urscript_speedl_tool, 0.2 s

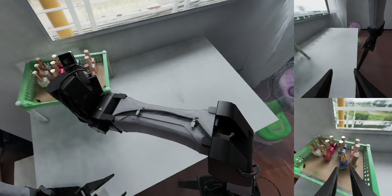R -211 410 300, -44 37 82, 88 0 47, 29. L -71 478 -10, 72 32 62, 63 7 -77, 53. Camera 622, 2 87 49, 100 -3 0

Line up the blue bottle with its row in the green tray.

speedl(in_tool([0.002, -0.002, 0.001, 0.00, 0.00, 0.00]), a=5) # right
rq_move(174) # right
speedl(in_tool([0.000, 0.000, 0.000, 0.00, 0.00, 0.00]), a=5) # left
rq_move(105) # left
